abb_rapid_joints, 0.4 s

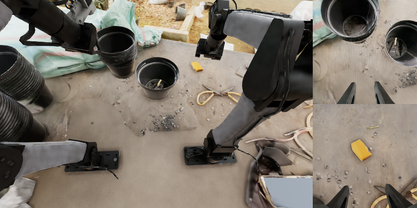R joints -3 97 80 -43 10 12, 422 -275 154, 47 -18 -86, -31 -95 4, 61. L joints -12 73 94 -77 3 3, 282 169 301, 54 -14 -83, -26 -97 0, 30. Camera -85 -7 555, 52 -4 -85, -5 -100 1
T_ROB_R: MoveAbsJ [-2.7,97.2,79.6,-42.6,10.2,11.7], vmax, fine, tool0;
T_ROB_R: g_MoveTo 60.7;
T_ROB_L: MoveAbsJ [-11.5,72.9,93.9,-76.7,2.8,3.0], vmax, fine, tool0;
T_ROB_L: g_MoveTo 30.0;

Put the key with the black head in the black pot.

T_ROB_R: MoveAbsJ [-13.2,98.3,80.1,-38.1,0.3,0.2], vmax, fine, tool0;
T_ROB_R: g_MoveTo 61.5;
T_ROB_L: g_MoveTo 29.6;
